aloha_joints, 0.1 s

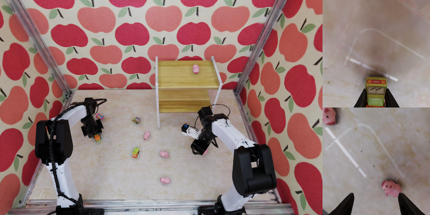R joints 9 93 64 -58 -9 -44, 285 -230 82, 3 16 -99, 80 -59 -7, 67. L joints 1 121 88 -58 0 -29, 392 311 24, -1 0 -100, 49 -87 0, 27. Camera -110 -40 890, 63 -1 -78, -2 -100 0
[0.020, 2.109, 1.540, -1.012, 0.002, -0.502, 0.29, 0.162, 1.623, 1.121, -1.007, -0.161, -0.766, 0.72]

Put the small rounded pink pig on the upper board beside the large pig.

[0.022, 2.082, 1.594, -1.096, 0.000, -0.366, 0.24, 0.208, 1.536, 1.011, -0.812, -0.363, -0.797, 0.73]
